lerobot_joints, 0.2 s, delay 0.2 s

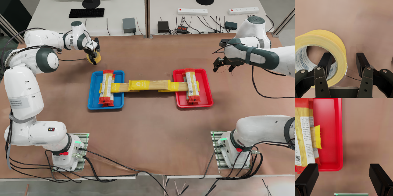R joints 2 -23 6 -147 2 124 7, 402 -465 245, 0 0 -100, 0 -100 0, 82. L joints 2 44 -8 -91 7 134 66, 692 454 32, -1 -1 -100, -97 -25 1, 50. Camera -184 5 1073, 44 1 -90, -2 -100 -2
{"right_j1.pos": 1.6, "right_j2.pos": -22.8, "right_j3.pos": 6.3, "right_j4.pos": -146.7, "right_j5.pos": 2.3, "right_j6.pos": 124.0, "right_j7.pos": 6.6, "right_grip.pos": 100, "left_j1.pos": 2.0, "left_j2.pos": 44.3, "left_j3.pos": -8.3, "left_j4.pos": -90.6, "left_j5.pos": 7.0, "left_j6.pos": 133.7, "left_j7.pos": 65.7, "left_grip.pos": 60}

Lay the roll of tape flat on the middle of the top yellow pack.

{"right_j1.pos": 1.6, "right_j2.pos": -22.8, "right_j3.pos": 6.3, "right_j4.pos": -146.7, "right_j5.pos": 2.3, "right_j6.pos": 124.0, "right_j7.pos": 6.6, "right_grip.pos": 100, "left_j1.pos": 1.6, "left_j2.pos": 44.5, "left_j3.pos": -8.1, "left_j4.pos": -90.0, "left_j5.pos": 7.7, "left_j6.pos": 133.4, "left_j7.pos": 65.2, "left_grip.pos": 60}
